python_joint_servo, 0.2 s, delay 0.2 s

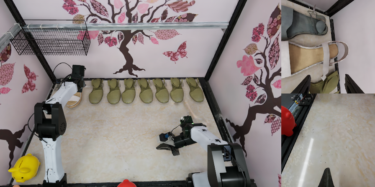R joints 2 80 36 -49 -57 -94, 181 -155 83, -6 84 -54, 100 7 0, 0. L joints -5 129 111 -29 -28 -86, 593 345 134, 62 45 -64, 75 -12 65, 59. Camera -124 -50 884, 64 -2 -77, -3 -100 1
right.servo_j([0.040, 1.391, 0.637, -0.858, -1.000, -1.633])
right.gripper.move(0.000)
left.servo_j([-0.079, 2.259, 1.936, -0.502, -0.496, -1.501])
left.gripper.move(0.059)

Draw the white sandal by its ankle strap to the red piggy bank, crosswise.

right.servo_j([0.041, 1.391, 0.636, -0.859, -1.001, -1.633])
left.servo_j([-0.060, 2.333, 1.988, -0.477, -0.531, -1.543])
